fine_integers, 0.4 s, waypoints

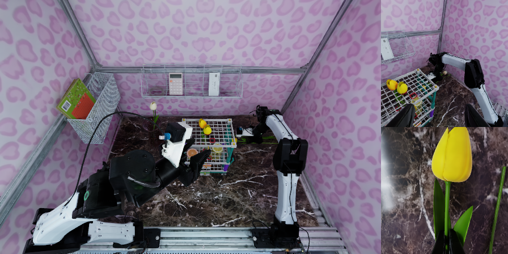R 472 -273 67, 3 28 -96, 100 -9 0, 4. L 151 42 519, 67 -72 -15, -71 -69 12, 55. Camera -81 59 886, 63 1 -77, 0 -100 -1
47203,-27270,6747,-21612,-19806,-3131,424,15071,4221,51861,18959,-6872,15410,5482

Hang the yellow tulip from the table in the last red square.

46865,-26643,14653,-22610,-18347,-7672,0,15070,4226,51845,18980,-6892,15402,5552
